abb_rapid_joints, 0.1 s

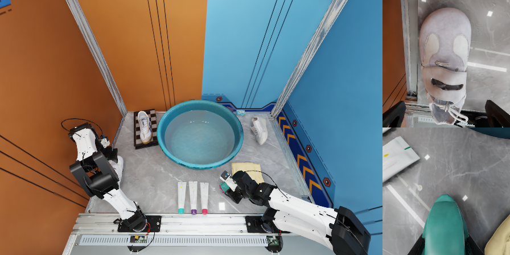R joints 47 54 21 -25 0 0, 153 -140 26, 34 37 -87, 72 -69 -1, 45. L joints 37 104 93 -82 -2 25, 255 504 130, -9 -2 -100, 20 -98 0, 96. Camera -124 57 882, 64 1 -77, 1 -100 0
T_ROB_R: MoveAbsJ [46.6,54.1,20.9,-25.4,-0.2,0.0], vmax, fine, tool0;
T_ROB_R: g_MoveTo 44.8;
T_ROB_L: MoveAbsJ [36.6,103.5,93.3,-81.6,-2.1,24.7], vmax, fine, tool0;
T_ROB_L: g_MoveTo 95.6;

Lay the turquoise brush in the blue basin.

T_ROB_R: MoveAbsJ [46.6,53.7,21.7,-26.5,-0.2,0.0], vmax, fine, tool0;
T_ROB_R: g_MoveTo 0.1;
